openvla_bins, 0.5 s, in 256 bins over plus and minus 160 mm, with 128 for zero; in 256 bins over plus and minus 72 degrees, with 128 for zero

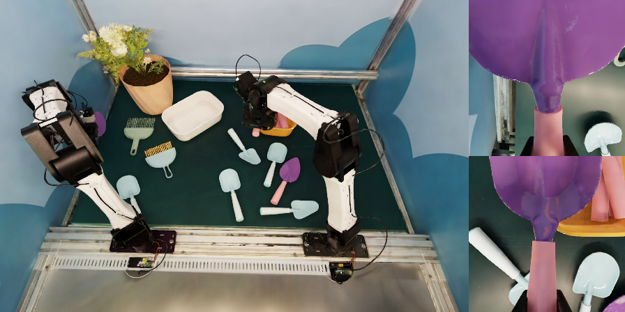R 85 -112 897, 5 24 97, 99 14 -8, 22. L -495 -29 848, -2 55 83, 99 -9 8, 22. Camera 820, 2 -54 -84

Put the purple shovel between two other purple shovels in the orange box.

181 77 181 134 129 136 27 128 128 128 128 128 128 26
